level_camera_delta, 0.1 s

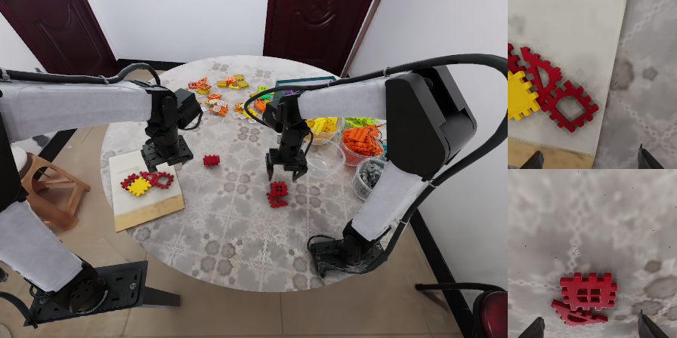R 127 513 339, 0 98 -18, 100 1 3, 70. L -209 482 342, -21 97 11, 82 11 56, 69. Camera 563, 6 81 58, 100 -8 0

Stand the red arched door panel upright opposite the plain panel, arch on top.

R500500500500500500499 L488503495496481489501
